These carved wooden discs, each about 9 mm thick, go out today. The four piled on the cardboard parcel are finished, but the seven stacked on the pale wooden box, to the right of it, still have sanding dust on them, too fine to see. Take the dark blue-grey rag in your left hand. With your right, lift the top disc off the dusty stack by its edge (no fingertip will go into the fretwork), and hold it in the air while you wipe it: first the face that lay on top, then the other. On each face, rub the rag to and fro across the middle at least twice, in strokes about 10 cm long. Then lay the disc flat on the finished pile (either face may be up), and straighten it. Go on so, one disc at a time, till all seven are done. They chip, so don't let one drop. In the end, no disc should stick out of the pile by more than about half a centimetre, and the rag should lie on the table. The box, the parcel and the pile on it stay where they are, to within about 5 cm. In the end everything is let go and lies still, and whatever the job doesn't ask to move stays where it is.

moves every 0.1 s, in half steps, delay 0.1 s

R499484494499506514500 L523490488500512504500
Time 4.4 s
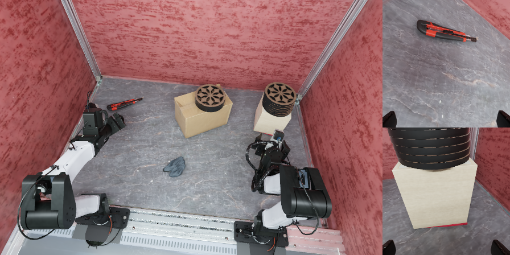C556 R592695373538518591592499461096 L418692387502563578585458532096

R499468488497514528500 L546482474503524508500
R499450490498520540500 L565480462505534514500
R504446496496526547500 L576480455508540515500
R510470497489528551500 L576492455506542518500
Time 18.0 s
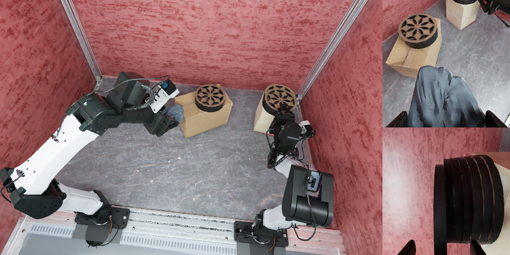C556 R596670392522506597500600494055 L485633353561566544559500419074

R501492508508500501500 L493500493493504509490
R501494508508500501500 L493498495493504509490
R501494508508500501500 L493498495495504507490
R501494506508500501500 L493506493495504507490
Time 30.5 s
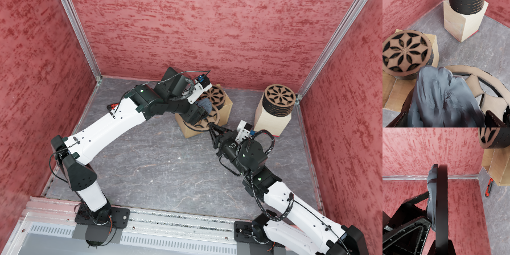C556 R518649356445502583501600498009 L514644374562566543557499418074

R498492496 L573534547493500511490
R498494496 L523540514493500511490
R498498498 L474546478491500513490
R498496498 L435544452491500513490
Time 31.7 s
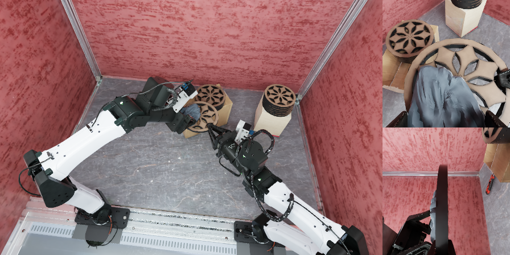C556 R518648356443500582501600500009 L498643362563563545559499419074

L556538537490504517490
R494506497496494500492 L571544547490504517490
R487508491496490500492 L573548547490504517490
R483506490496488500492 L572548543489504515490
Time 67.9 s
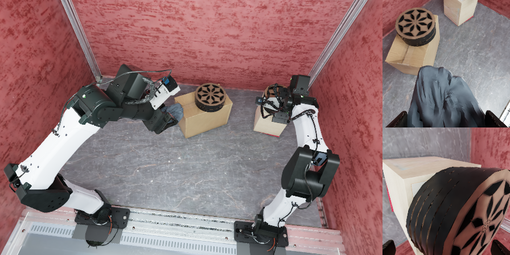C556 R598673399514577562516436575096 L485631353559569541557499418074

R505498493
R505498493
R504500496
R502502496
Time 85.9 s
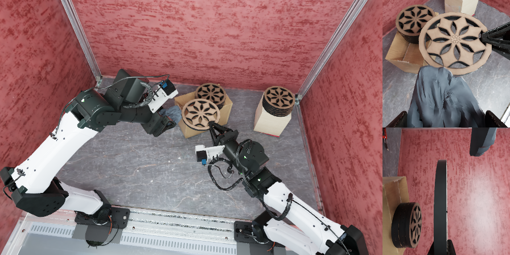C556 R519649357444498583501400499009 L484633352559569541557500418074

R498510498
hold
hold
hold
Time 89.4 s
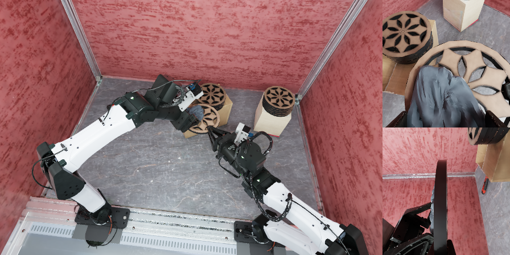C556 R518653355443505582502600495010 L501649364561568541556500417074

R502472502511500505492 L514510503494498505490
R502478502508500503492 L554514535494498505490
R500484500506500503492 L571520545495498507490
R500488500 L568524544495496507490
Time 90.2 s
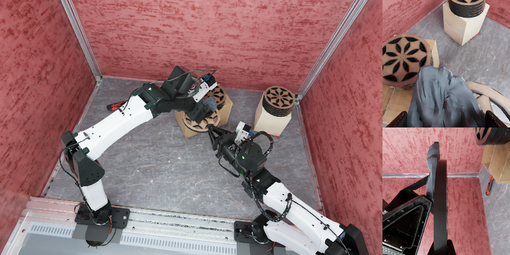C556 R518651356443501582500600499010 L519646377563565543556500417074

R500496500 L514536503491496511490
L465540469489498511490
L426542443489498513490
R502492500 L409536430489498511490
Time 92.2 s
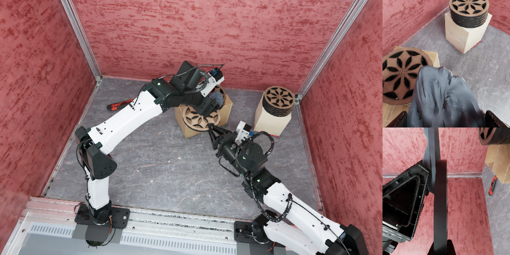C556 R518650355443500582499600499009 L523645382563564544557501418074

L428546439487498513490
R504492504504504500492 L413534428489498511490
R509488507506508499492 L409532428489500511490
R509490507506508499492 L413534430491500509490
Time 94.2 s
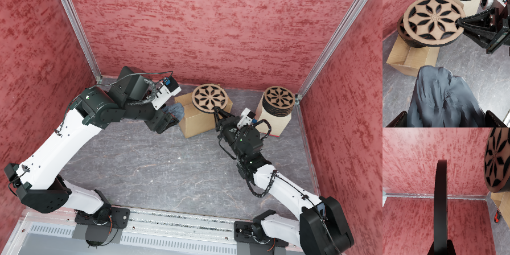C556 R525649377458494591498600505010 L486632354559569542558500418074

R512566563487508495492 L495504488
R512566559487508495492 L497506492
R510570557487508495492 L500506498
R506562540485504495492 L502506502
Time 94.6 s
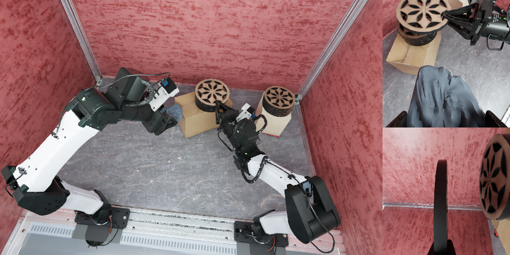C556 R527654387464494593498600505009 L485633353559569542558500418074

R502564526487502495492
R502564518487500495492
R500572518485500495492
R500576516483498494492
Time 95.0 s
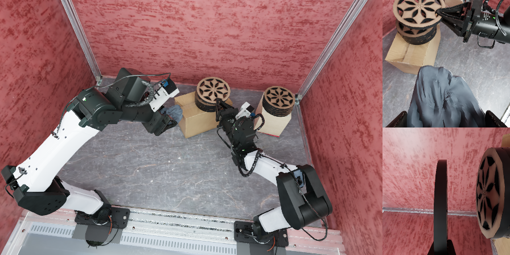C556 R528656391466492594498600507009 L485633353559569541558500418074

R499574512483498494492
R499572510483498494492
R497574508481496494492
R497576508481496494492
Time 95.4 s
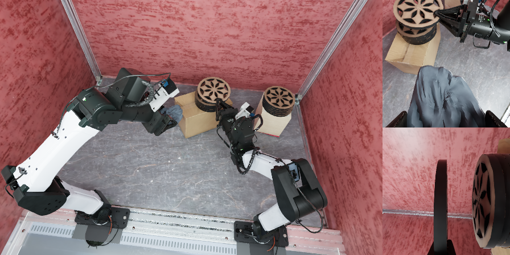C556 R529658393468491594497600508009 L485633353559569541558500418074

R497578508479496492492
R494574505479496492492
R494568501479496492492
R494564499479494494492
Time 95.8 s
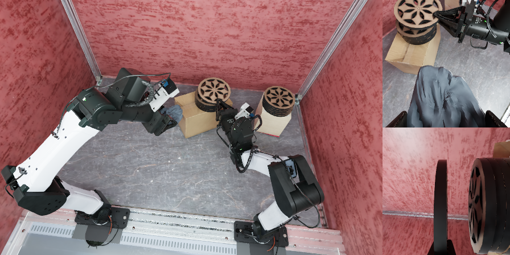C556 R529660394468491594497600509009 L485633353559569541558500418074

R494564499479494492492
R494566499479494492492
R492566499479494492492
R492566499479496492492
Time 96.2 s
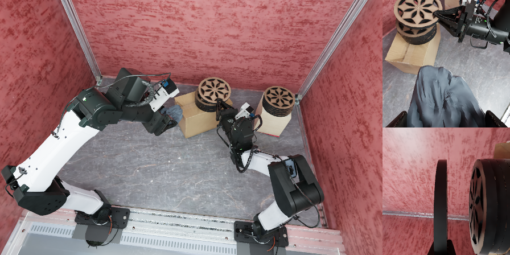C556 R530661395468491594497600508009 L485633353559569541558500418074

R494558497481496494492
R495548494483496494492
R498532496487498495492
R498518498494498499492
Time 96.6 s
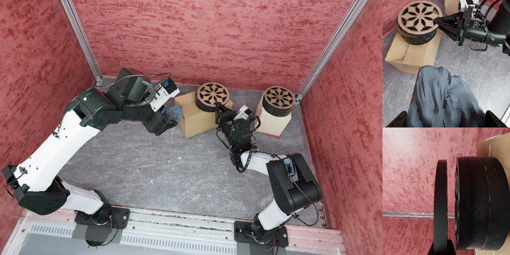C556 R529667394467499594500600501009 L485633353559569541558500418074

R500506498
hold
hold
R502496500
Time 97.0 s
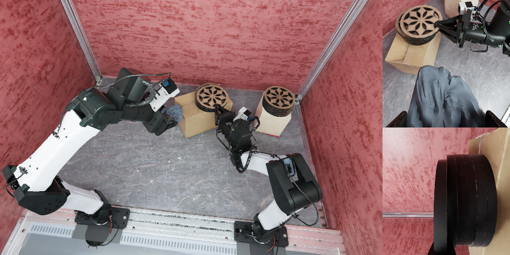C556 R529668394466501594500600499010 L485633353559569541558500418074

R500496500
R500496500
hold
R502496500
R502496500
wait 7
R498498500
R498500500
R498502500500500500540
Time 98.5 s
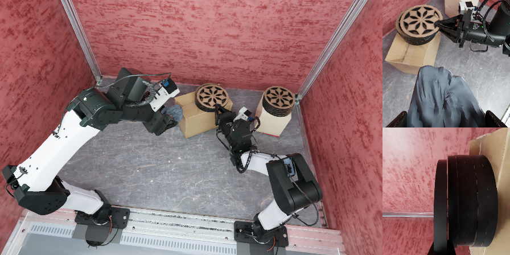C556 R529668394466500594500600500009 L485633353559569541558500418074

R498502500500500500540
R500504500500500498531
R500510500
R503518488494502497500
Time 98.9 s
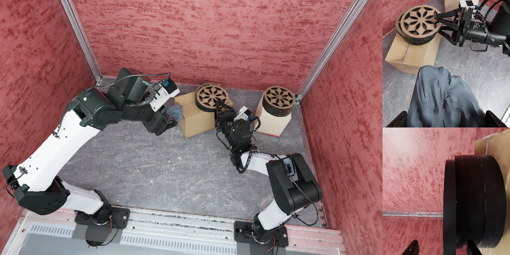C556 R529667394466498594499600502050 L485633353559569541558500418074

R505520473492502497500
R510518459489504495500
R511504451490506497500
R513492450489510495500
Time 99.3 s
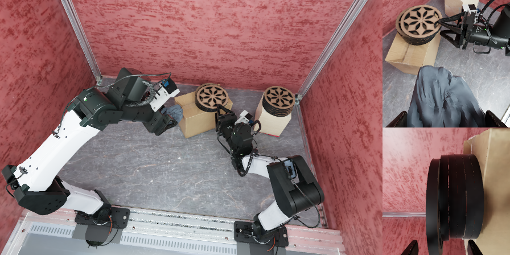C556 R531669390467501594500600499050 L485633353559569541558500418074

R512498453485512495500
R511510465483510494500
R509518487483508494460
R505524506483506494460
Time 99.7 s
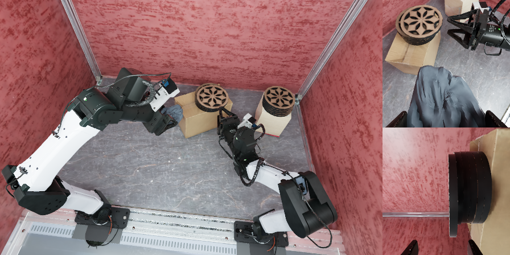C556 R532665384470502595501600498033 L485633353559569541558500418074

R499522514485504495476
R497512514490504497500
R496504518494504499500
R496500518496504498500
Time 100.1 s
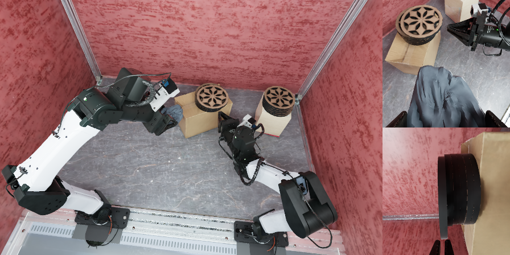C556 R532668385471507595502600494007 L485633353559569541558500418074

R494500523
R494498523
R498496516
R499494510
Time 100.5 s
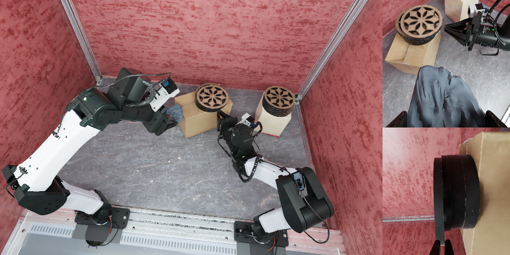C556 R531669387471508595503600492007 L485633353559569541558500418074

R499492506
R499492506
R499492506
R501494506
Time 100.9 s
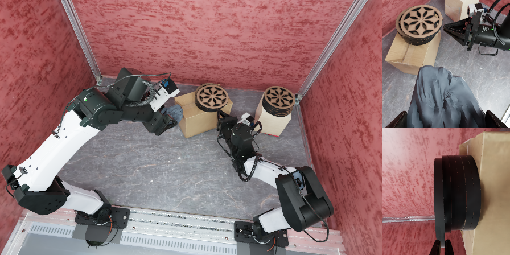C556 R531668388472507596502600493007 L485633353559569541558500418074

hold
R500504500
R498504500
hold
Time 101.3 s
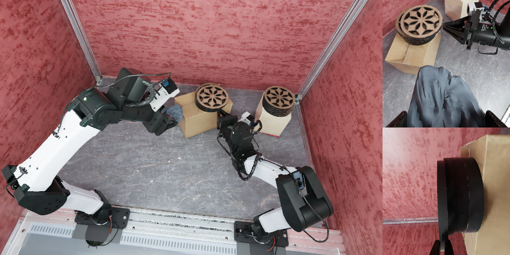C556 R531668388473509596503600492007 L485633353559569541558500418074

hold
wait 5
R499500506
R495498515
R494500521
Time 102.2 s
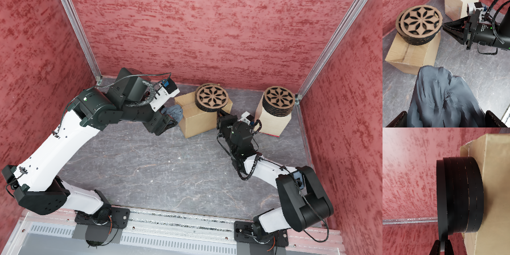C556 R531668389473509596503600492007 L485633353559569541558500418074

R494502523
R494502523
R494502523
R494502525
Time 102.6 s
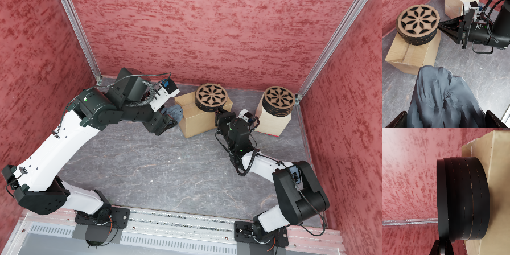C556 R529668393473509596503600492007 L485633353559569541558500418074

R496502524
R500502516
R501500508
R503506490
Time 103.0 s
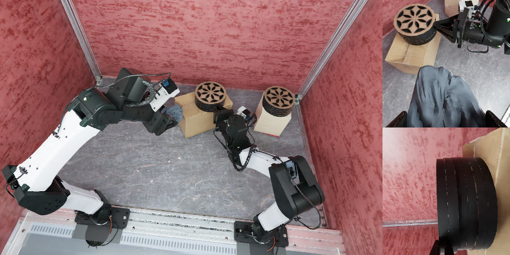C556 R528668395473509596503600492007 L485633353559569541558500418074

R506514477
R511508465
R518500454
R542480460492506501540
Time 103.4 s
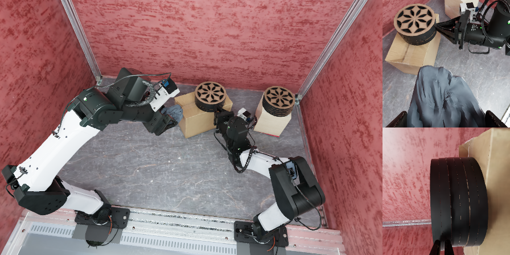C556 R529670393473510596503600491007 L485633353559569541558500418074

R563470470482512502540
R581486482470516499540
R592504495462518498540
R591518501458516498540
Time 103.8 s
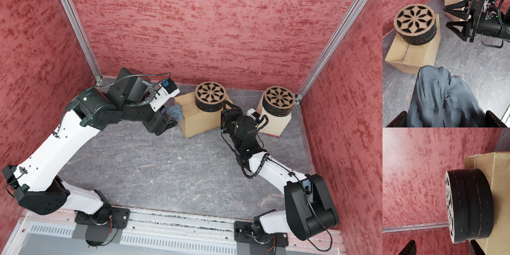C556 R540662390480515597501599485073 L485633353559569541558500418074

R586528500456514498523
R582528496456512498508
R580524496456512500500
R580522496458512500500
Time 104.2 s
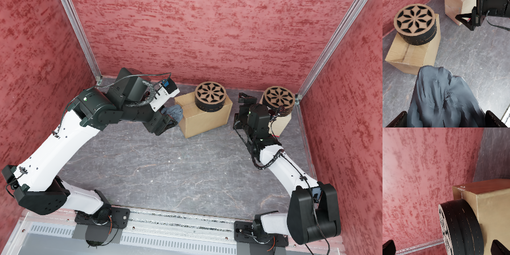C556 R554662393490533594499594467096 L485633353559569541558500418074

R580524496458512502500
R578536499456512502500
R578544499454512502500
R578544497454512502500
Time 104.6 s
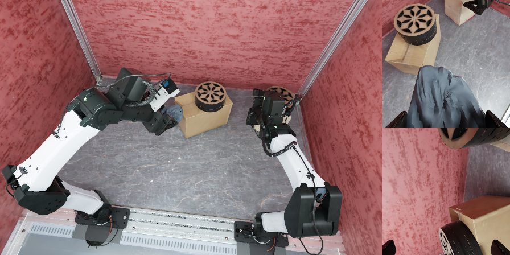C556 R568660395499547588494588453096 L485633353559569541558500418074

R578540497454512502500
R578538495454510500500
R578538495454510500500
R578542493454510500500
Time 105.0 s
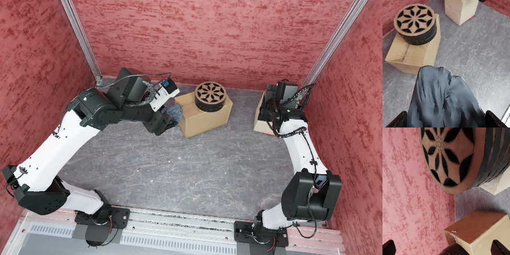C556 R582661399507561579488579440096 L485633353559569541558500418074

R575544489456510500500
R549542483464506501500
R540546480466504501500
R536546482468504501500
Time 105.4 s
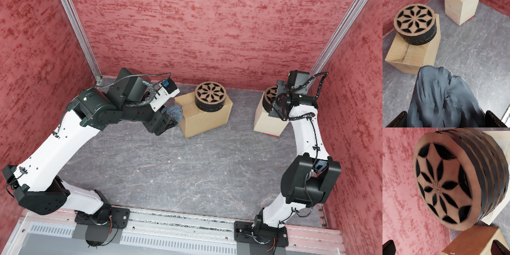C556 R591664400511572568484569430096 L485633353559569541558500418074

R543542488470506501500
R539538486474506500500
R524542482482504500500
R512540481490500497500
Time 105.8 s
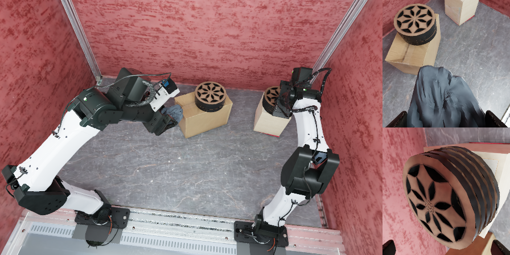C556 R596667401513578562481563425096 L485633353559569541558500418074

R508542483494500497500
R509542485
R509526489502500496500
R509518493506500495500
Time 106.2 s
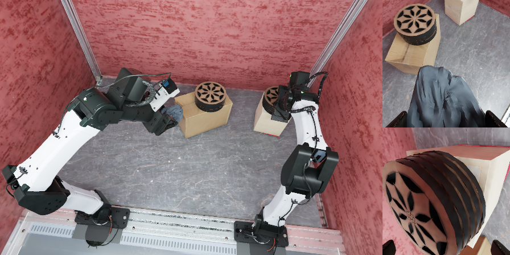C556 R596673400512580559480560423096 L485633353559569541558500418074

R509514491506500495500
R509502491506500495500
R509494491506500495500
R509492491504500496500
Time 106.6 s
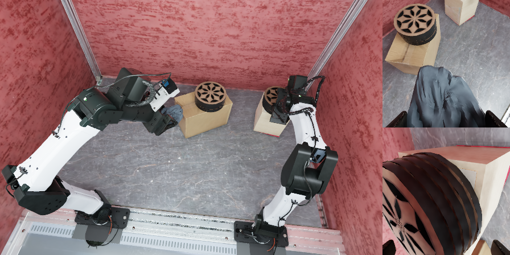C556 R596676400513579561481562424096 L485633353559569541558500418074

R509494487
R509496485
R509498485
R507498487
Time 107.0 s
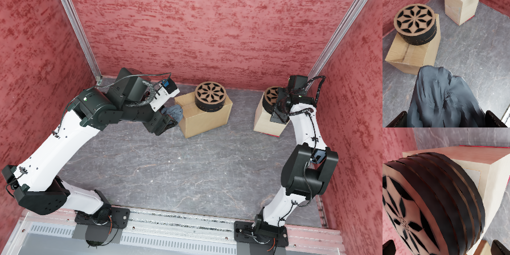C556 R597675400513578561481563424096 L485633353559569541558500418074

R505498491
R504502498
hold
hold
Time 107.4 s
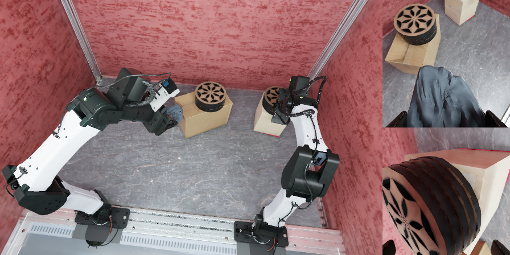C556 R598675399514578561482563424096 L485633353559569541558500418074

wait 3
R497526492496500502500
R494548484492500503500
R494554478488500503500
R494538478488500503500
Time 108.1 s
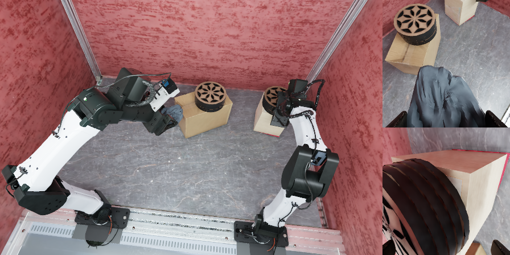C556 R597679398514579560482561423096 L485633353559569541558500418074

R488530461488500503500
R484528441486500503500
R481528424486500503500
R478528418484500506500
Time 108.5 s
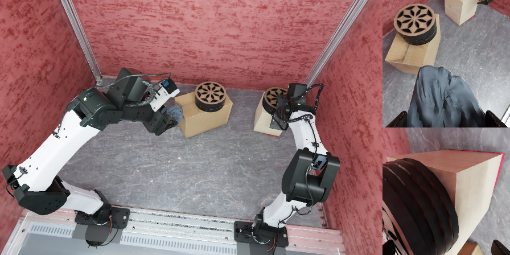C556 R596680393514578561482562424096 L485633353559569541558500418074

R485508447492500503500
R494486476498500500500
R498478496508500499500
R498470500518500496500
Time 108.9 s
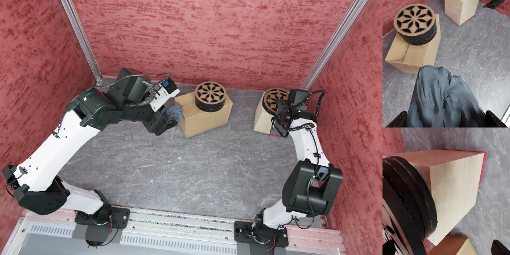C556 R595679387514578561482562424096 L485633353559569541558500418074

R498462502526500496500
R501460506529500493500
R502458516539500490500
R504456520547500489500
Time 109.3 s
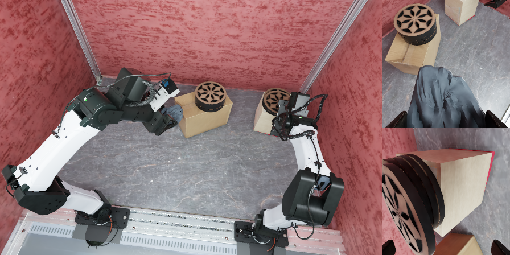C556 R595675386516570570484572432096 L485633353559569541558500418074

R504458522555500487493
R505450528561500486493
R505450530565500486488
R505450532569500483492
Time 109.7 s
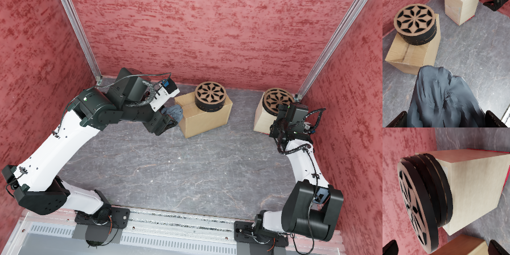C556 R595675386520552583488585449087 L485633353559569541558500418074

R505450532571500483488
R505448532573500483492
R505444532575498483488
R503450530575498483491
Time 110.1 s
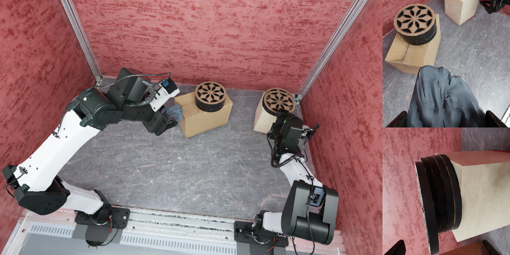C556 R595675388523527594494596474072 L485633353559569541558500418074

R502458526557498486483
R500454522543498490487
R500450520533498493493
R500468516524498496500
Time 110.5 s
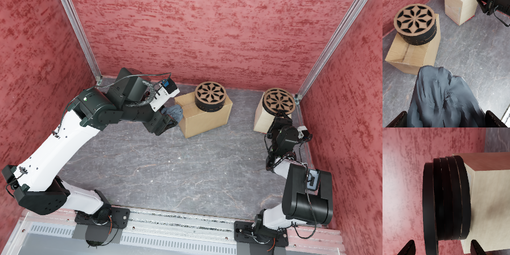C556 R596674390524507597499600493055 L485633353559569541558500418074

R500494516512498499500
R499504514506498499500
R499502512
R497500510
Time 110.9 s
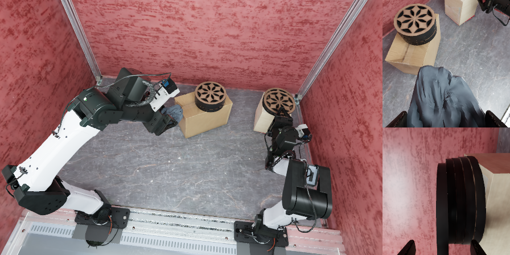C556 R596674391524504597499600496055 L485633353559569541558500418074

R497498508
R497498508
R497500508
R497500508
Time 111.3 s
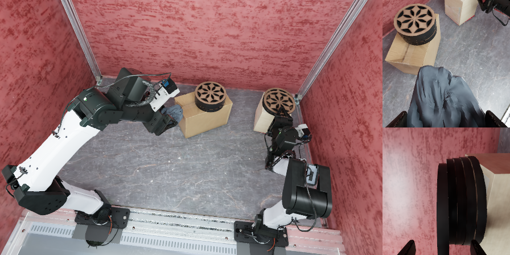C556 R596674391524503597500600497055 L485633353559569541558500418074

R497500508
R497496506
R499492506
R498492504
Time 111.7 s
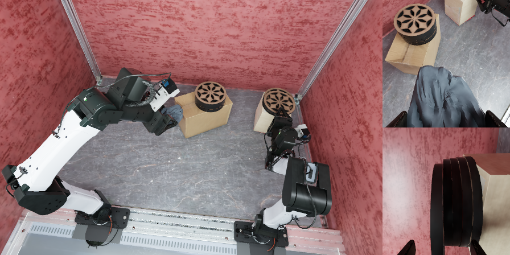C556 R596675392524503597500600497055 L485633353559569541558500418074

R498492504
R498494504
R498496504
hold
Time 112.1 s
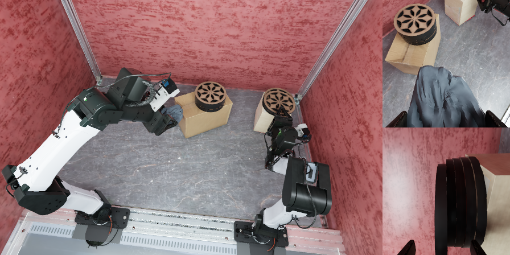C556 R597674392524502597500600498055 L485633353559569541558500418074

hold
hold
hold
R500500500500500500460
R500500500500500500460
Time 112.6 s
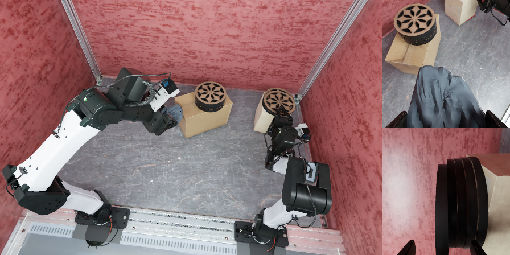C556 R597674392524502597500600498037 L485633353559569541558500418074

R500500500500500500464
R500500500500500500485
R500500500500500500492
R500502500500500500492
